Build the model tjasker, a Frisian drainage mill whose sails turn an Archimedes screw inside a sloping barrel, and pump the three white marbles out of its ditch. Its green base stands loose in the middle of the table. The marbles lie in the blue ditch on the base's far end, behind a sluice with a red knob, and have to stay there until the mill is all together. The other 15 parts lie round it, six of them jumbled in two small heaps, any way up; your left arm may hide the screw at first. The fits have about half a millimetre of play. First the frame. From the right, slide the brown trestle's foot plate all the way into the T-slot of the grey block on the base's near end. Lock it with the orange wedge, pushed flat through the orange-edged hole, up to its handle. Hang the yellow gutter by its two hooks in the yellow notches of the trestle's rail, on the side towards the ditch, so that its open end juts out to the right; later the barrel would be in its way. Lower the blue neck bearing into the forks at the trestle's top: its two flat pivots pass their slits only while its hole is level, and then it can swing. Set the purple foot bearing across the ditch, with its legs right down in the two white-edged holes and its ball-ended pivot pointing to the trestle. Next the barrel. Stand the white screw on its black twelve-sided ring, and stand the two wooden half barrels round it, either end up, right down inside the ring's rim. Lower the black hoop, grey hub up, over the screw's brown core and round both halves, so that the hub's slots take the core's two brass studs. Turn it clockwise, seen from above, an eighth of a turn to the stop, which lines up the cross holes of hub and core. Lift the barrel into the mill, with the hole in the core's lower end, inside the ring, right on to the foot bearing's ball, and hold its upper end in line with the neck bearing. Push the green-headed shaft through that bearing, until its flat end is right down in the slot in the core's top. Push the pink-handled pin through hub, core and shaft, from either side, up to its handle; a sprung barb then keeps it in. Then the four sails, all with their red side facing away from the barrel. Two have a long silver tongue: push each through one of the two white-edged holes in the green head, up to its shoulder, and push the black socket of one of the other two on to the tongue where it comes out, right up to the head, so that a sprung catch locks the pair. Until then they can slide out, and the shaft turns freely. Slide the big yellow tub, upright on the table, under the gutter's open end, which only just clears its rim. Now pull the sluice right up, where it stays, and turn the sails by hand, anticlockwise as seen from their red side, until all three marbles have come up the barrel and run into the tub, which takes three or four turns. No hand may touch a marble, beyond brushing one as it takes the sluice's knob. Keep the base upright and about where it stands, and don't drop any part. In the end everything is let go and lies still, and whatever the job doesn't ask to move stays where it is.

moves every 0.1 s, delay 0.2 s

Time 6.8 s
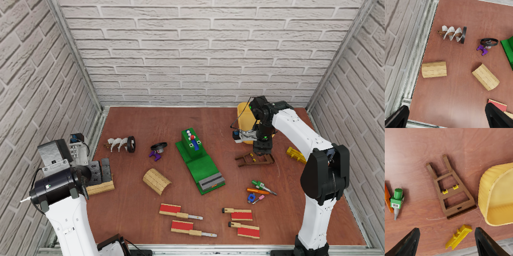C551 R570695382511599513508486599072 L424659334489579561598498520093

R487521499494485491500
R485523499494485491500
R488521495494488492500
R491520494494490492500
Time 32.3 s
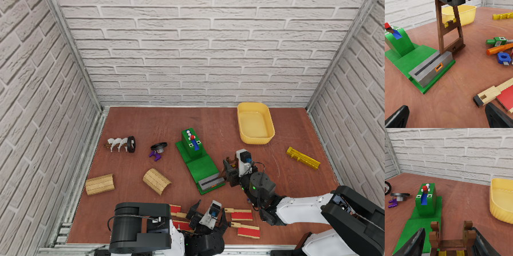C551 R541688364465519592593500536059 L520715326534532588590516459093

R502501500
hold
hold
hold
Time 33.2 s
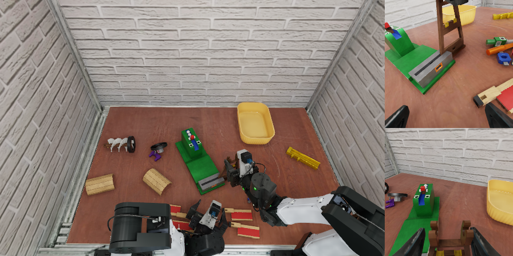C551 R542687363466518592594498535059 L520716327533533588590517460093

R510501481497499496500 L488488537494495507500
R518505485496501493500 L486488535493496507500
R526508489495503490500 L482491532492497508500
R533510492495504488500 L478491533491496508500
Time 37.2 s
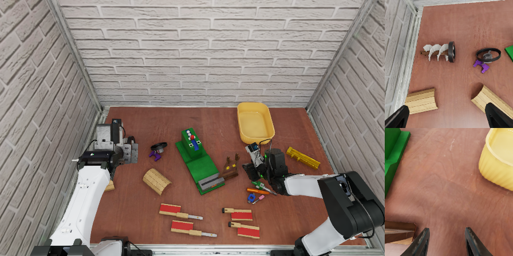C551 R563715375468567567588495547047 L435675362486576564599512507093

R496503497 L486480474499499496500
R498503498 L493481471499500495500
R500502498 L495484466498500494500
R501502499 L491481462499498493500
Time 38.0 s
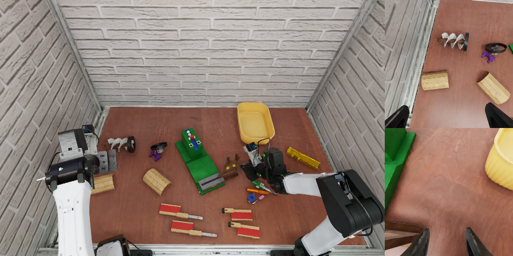C551 R561716375465567565587498549047 L424665346485578561598505518093

L504489479501501496500
L506490483501501497500
L506491486501501497500
L506492488501501497500
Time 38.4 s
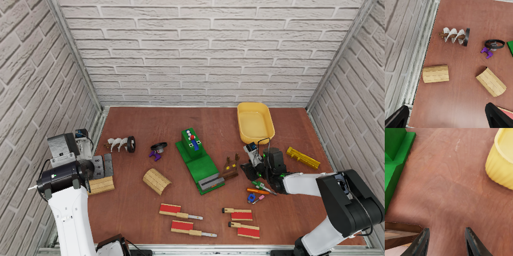C551 R561716375465567565587498549047 L423663339487579559598501520093

L505492488
L506492488
L507491488502501498500
L506492491502502499500
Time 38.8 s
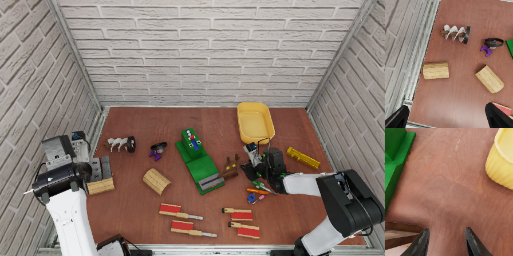C551 R561716375465567565587498549047 L423662337487580559598500521093

L506493494502502499500
L506495496502502499500
L506495496
L505495497
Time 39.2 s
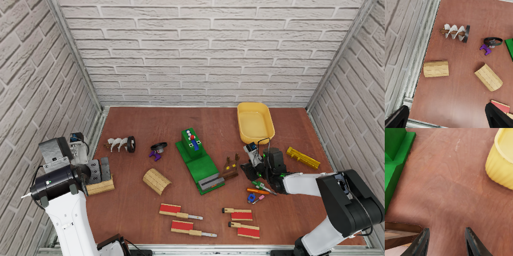C551 R561716375465567565587498549047 L423661335488580559598499522093

L505495497
L504495498
L503497499
L501499499
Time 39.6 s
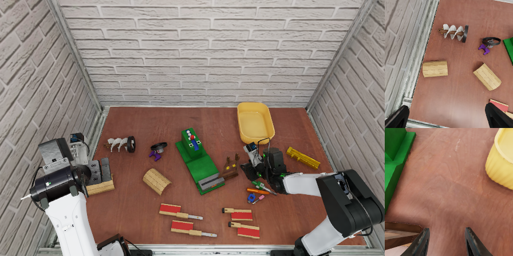C551 R561716375465567565587498549047 L424660334489579560598498521093

hold
hold
hold
hold
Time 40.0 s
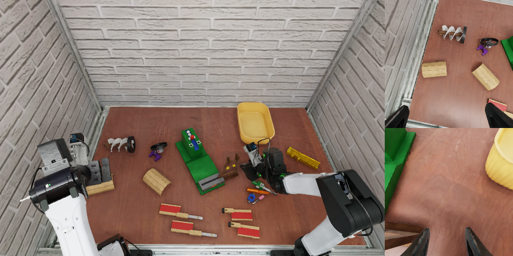C551 R561716375465567565587498549047 L424659334489579560598498520093

R498498498
R496497496
R496496496501501501500
R495495494
R495494493
R495493493
R495494492
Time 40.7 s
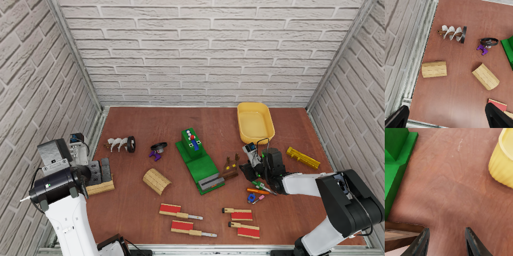C551 R560716374464567565587499550047 L424659334489579560598498520093

R495496491
R496499491
R496500491
R494500490
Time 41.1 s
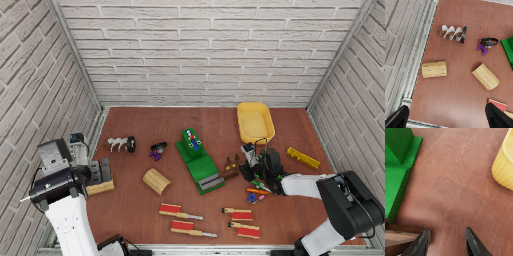C551 R557714374464566566587498550047 L424659334489579560598498520093

R493500489
R490500488
R489501487
R489501487
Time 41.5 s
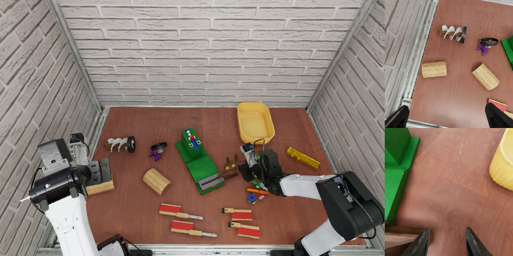C551 R557714374466566567588497547047 L424659334489579560598498520093

R489502486
R500500500500500500500
R500500500
hold
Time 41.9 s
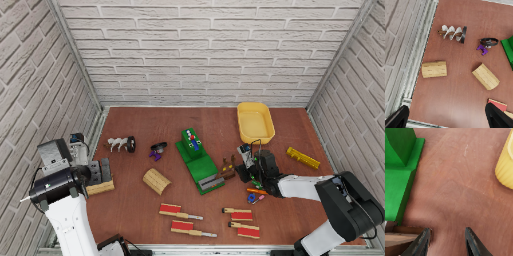C551 R554714373465566567588497548047 L424659334489579560598498520093

hold
R503501498500500501500
R505502496
R505502494499500502500
R501502493
R498501492
R494500492
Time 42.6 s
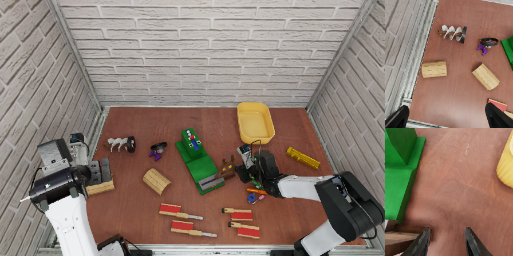C551 R554714372465566566588498548047 L424659334489579560598498520093

R495500493
R493500492
R492500491
R493500491
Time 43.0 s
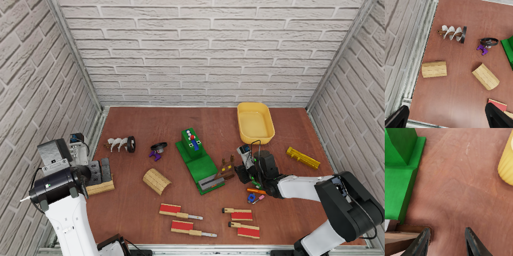C551 R553714372465566566588499548047 L424659334489579560598498520093

R493500491
R494500492
R495500492
R494500492
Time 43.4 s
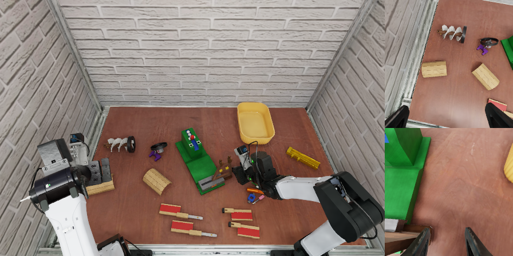C551 R550714370464566566587499549047 L424660334489579560598498520093

R494500492
R495500493
R495500493
R495500493
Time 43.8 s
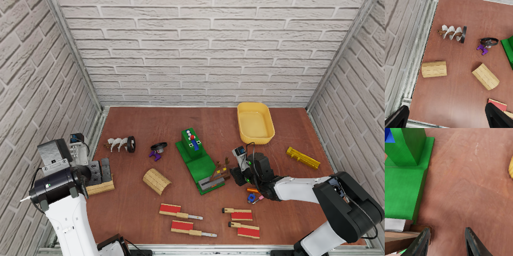C551 R548714369464566565587499549047 L424660334489579560598498520093

R494500493
R494500493
R494500493
R495500494
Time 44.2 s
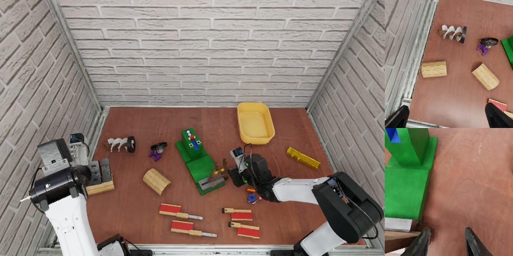C551 R546714368464566565587499549047 L424660334489579560598498520093

R494500494
R494500494
R494500495
R494501495
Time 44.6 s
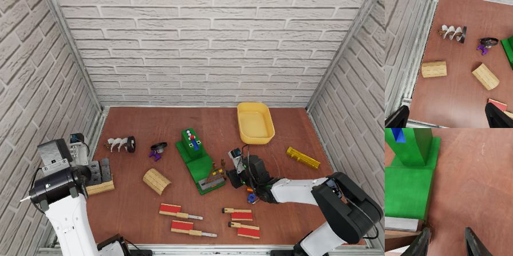C551 R544714367464566566587499549047 L424660334489579560598498520093

R493501495
R494501496
R493500496
R493499496
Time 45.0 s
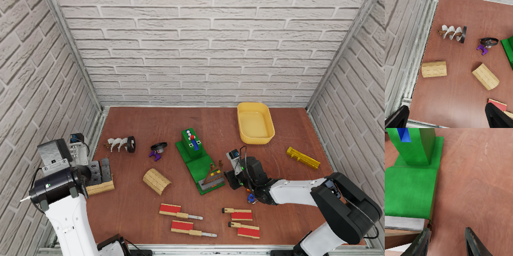C551 R542714365464566566587499549047 L424660334489579560598498520093

R492499497
R492499497
R492499497
R491499496
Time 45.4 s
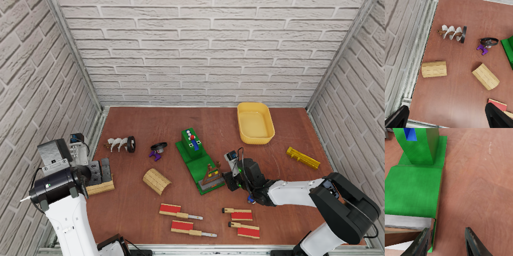C551 R540714364464566566587499549047 L424660334489579560598498520093

R489499495
R487499494
R485499494
R486499494500497502500
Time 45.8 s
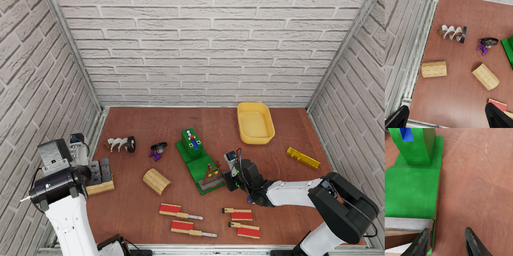C551 R540714364468566568589497546047 L424660334489579560598498520093

R500500500500500500500
hold
hold
hold
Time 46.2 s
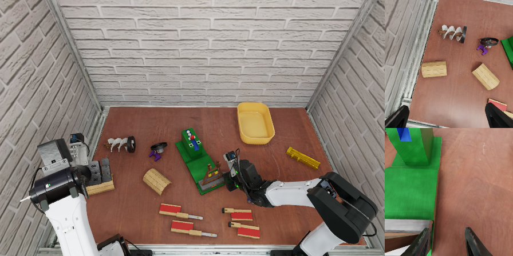C551 R540715364470566569590495544047 L424660334489579560598498520093

R505498500499498501500 L505496508499505500460
R512496501498496502500 L510492516499510500460
R519492497498495502500 L518486527498516501460
R524487492498496501500 L523482534498520501472
R519489488499496500500 L519486527498516500482
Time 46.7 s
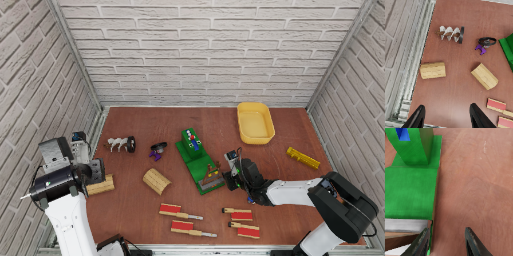C551 R542714365468567567589498545047 L425659336492579561599498515049

R526497486495498497500 L520488523498516500495
R536506485491500494500 L525489523497518500500
R537510486491501493500 L526486522499517500500
R539512484489502493500 L528489522498517500500
